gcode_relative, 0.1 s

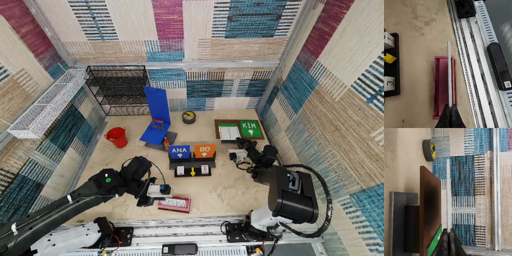R 393 -315 142, 89 44 -9, 11 0 99, 4. L 112 60 140, -10 -62 -78, -99 15 1, 4. Camera -66 -59 784, 65 -1 -76, -3 -100 -1

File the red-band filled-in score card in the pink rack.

T1 G91 G1 X0.0 Y0.0 Z0.0 A0.0 B0.0 C0.0 S0.0
T2 G91 G1 X0.0 Y0.3 Z-0.8 A0.0 B0.0 C0.0 S0.0
